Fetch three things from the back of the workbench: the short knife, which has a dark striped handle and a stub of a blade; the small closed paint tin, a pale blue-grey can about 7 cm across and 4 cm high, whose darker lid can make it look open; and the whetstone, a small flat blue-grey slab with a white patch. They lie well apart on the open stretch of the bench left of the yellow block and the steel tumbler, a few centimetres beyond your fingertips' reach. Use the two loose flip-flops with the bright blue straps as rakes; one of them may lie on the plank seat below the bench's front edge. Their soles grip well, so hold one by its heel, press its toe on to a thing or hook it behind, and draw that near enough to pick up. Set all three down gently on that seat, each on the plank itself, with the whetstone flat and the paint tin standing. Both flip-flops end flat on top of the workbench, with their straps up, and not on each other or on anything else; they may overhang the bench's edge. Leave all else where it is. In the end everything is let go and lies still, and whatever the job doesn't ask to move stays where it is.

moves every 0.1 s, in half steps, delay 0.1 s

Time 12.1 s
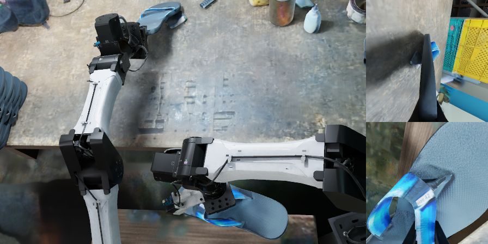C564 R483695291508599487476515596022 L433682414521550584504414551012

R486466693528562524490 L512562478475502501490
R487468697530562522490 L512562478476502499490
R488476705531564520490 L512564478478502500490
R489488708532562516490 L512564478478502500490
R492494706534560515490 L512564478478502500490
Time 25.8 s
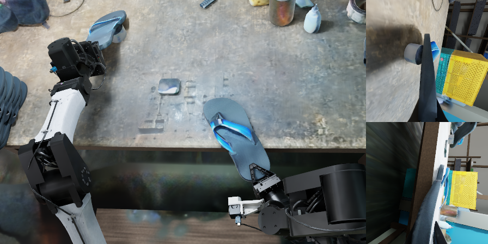C564 R502711312457530585488405527018 L396680404500545589493411545012

R505476505496496489483 L510524380456500496490
R507462507494494487484 L510526380458500496490
R506448509495494483486 L511532378462500497490
R509448508494492477488 L511536378468500496490
R508440510497492475489 L510546374474500497490
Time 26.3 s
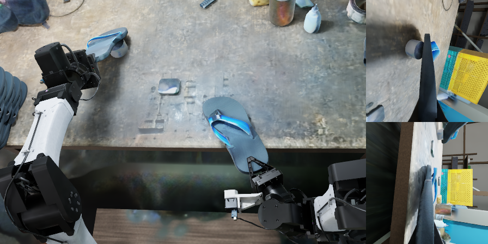C564 R501699313457528586493404528012 L399673386501556583492417555012

R505418517498496479489 L508550373476500498490
R517420560499498484490 L507556375478500498490
R532432598499498484490 L507558377478500498490
R548464633497496483490 L507560377478502496490
R542480642497488485490 L507558375476502496490
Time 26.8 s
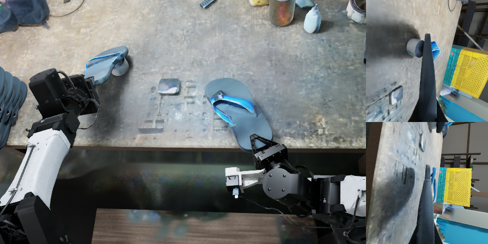C564 R506684325461533586489406531011 L402671365501556583492418556011

R530478644497480493490 L509552379480502496490
R517468646500476500490 L510546384484502497490
R509458648503472505490 L504512413508500500490
R506450652509472508490 L496476444530496502490
R504446641513472508490 L442478465526474503490
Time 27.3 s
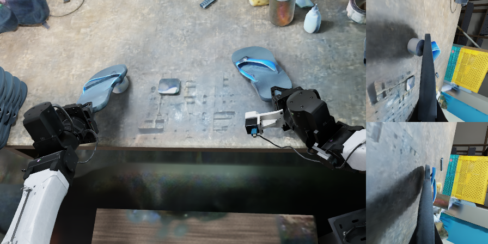C564 R521686358467545583483410541011 L403670346500554584492416554011

R502446631513474508490 L391482475516452501490
R494450595513476507490 L363496480502440498490
R491454568513480507490 L360516476491438496490
R490466533511484504490 L395518484489452494490
R489476516510488502490 L422520491489466494490
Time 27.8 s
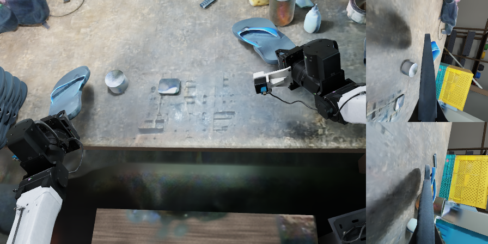C564 R525682379461543581484410540011 L385666341476546586481411542011

R488476508510490502490 L456528494489480494490
R492474511510492502490 L475534493489488494490
R494472511512494502490 L483534493489492494490
R493472513512496502490 L487530493491494496490
R494472511510496502490 L487530493491494496490
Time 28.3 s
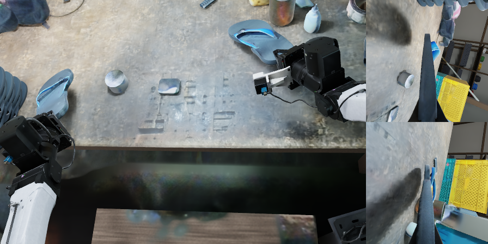C564 R524683379457543579482410540011 L379665341469547583477412541011

R496476511510498502490 L487530495491494496490
R499482508507500503490 L489528496491494496490
R501490504 L493518497494496497490
R502496502 L496506497
L498496500
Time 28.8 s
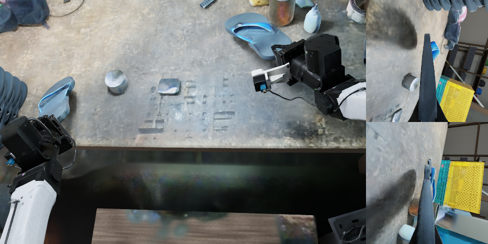C564 R522679381456539581483408535011 L378669340467551580474414544012

R502504498 L500496502
R502504498 L500496502
R502504498 L500496502
R502504498 L502496502
R502504498 L502496502
R502504498 L502496502
R502504498 L502496502
R502504498 L500496502
R502504498 L500496500
R502504498 L500496502
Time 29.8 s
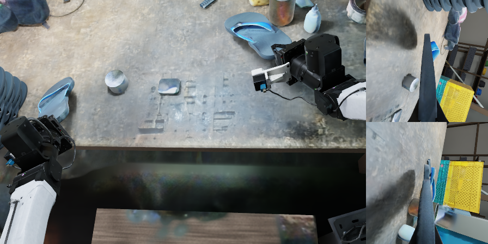C564 R522679381456539581484408535011 L378669340467551580474414544012

R502504498
R502504498 L500496500
R502504498
R502504498
R500504498
R500504498
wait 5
R493502515 L499496504506500503490
R487502528502500500490 L496492509513500507490
R467504567 L495512507518498512490
R450496603509500504490 L497540504522496512490
R433490638513500505490 L503582494514496511490
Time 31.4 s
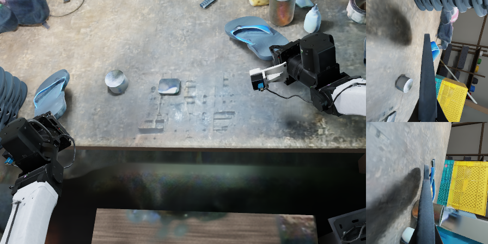C564 R521684386456542580482409538012 L377668341465543583477410537012

R427492651515500505490 L505604493512496510490
R421496658513500505490 L508606487504498509508
R418502653509500504490 L511598484503500507500
R428522625498498500490 L513578486502502509514
R439544594485498493490 L514574488502502509500
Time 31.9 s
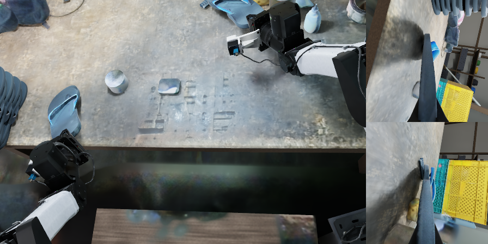C564 R508686418457535583485406532012 L378688337462540583478409534014

R462554552478498490490 L517590483497502507507
R475554524474498489490 L520596479493502507500
R485544503478498490490 L518594479491502504508
R489550494478498490490 L514586480491502502508
R496552479474498489490 L514578478489502502529
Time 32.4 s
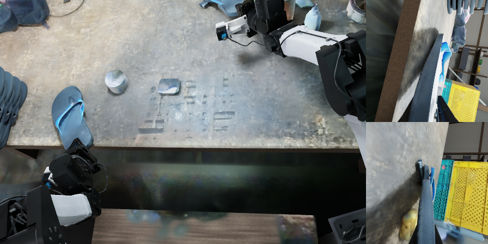C564 R502689429457541581483409537012 L379704335462541583480409535029

R502554466468498486490 L515574474486500499524
R516544438457498480490 L522560459480500496536
R529532412444498473490 L529548444476500496524
R542514386435498469490 L536540427473502493520
R549508369433498467490 L539528422469502490508
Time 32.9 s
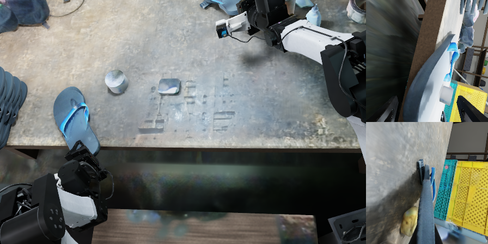C564 R503686426459548578480412543011 L381711330462544581479410539080

R552504363437498470490 L540520416467502490512
R555504362440498470490 L543522410462502487508
R555510360448496476490 L539512422460502486505
R555512360457496480490 L533500435459502488500
R557522358466496483490 L527476456464506495500
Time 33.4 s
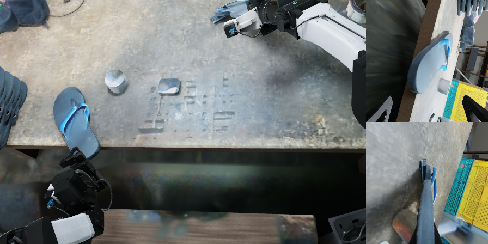C564 R511675409465567566472426561011 L385702321464549579477413543093

R559526359474496487490 L522458472467512502500
R559530361478496488490 L526456515465532526500
R559532362479496490490 L531466553459552547500
R558532364479496490490 L540512579450568558500
R558534364479496490490 L542548589445574565500
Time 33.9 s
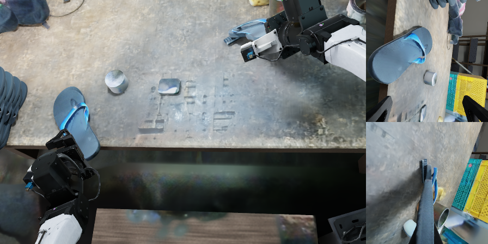C564 R521674387467571562470429564012 L387681328466546582498413549093

R558534364479496490490 L547580584441576564500
R560534365479496490490 L550588583439578564500
R561534363479496490490 L548580580441578564500
R561536363478494490490 L546576578441580564500
R557530368481494492490 L545578574441580564500
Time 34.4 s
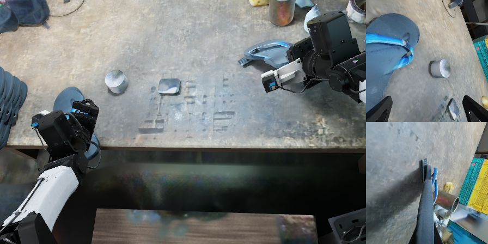C564 R531673365467571562470430565012 L392685351481557580553437558093

R554528374485494495490 L546586570437580563500
R541504402509496506490 L545588565438578561500
R529478432535498517490 L545588563438578561500
R496466455550504524490 L540582556443568554500
R466450473562510530490 L535578551448560547500
